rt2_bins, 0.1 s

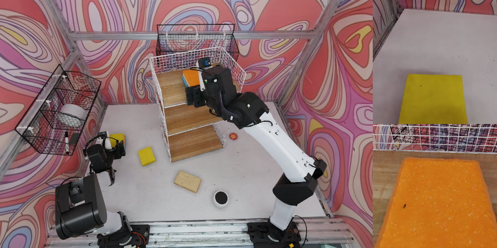R 398 -2 427, 88 28 -39, 31 -95 0, 90. L 375 407 102, 92 12 -38, 14 -99 1, 91. Camera -107 51 857, 62 -1 -78, -2 -100 0

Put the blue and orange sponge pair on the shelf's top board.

0 124 127 130 128 128 128 1 128 128 128 128 128 128 1
